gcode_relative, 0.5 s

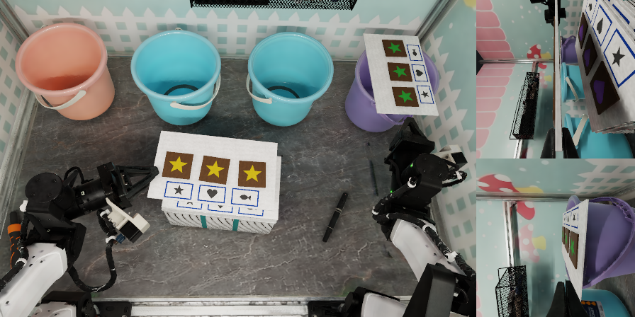R 398 -422 213, 96 -28 -6, -7 -3 -100, 0. L 268 142 217, 41 -91 0, 0 1 -100, 3. Camera 3 -1 873, 42 -4 -91, -1 -100 5

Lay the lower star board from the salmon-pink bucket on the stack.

T1 G91 G1 X-0.4 Y-8.2 Z-1.4 A1.3 B-0.3 C-0.3 S0.0
T2 G91 G1 X-0.3 Y0.0 Z-0.4 A0.0 B0.2 C-0.1 S0.0
